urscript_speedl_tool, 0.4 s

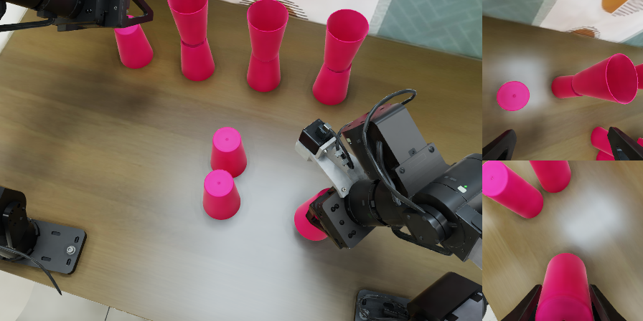R 112 608 197, -37 90 25, 75 13 65, 50. L -181 540 474, 55 76 34, 83 -45 -33, 91. Camera 705, -1 92 40, 100 1 0

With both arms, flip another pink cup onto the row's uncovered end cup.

speedl(in_tool([0.095, 0.000, -0.014, 0.35, 0.37, 0.53]), a=5) # right
rq_move(122) # right
speedl(in_tool([-0.022, 0.085, -0.009, -0.60, 0.06, -0.42]), a=5) # left
rq_move(0) # left
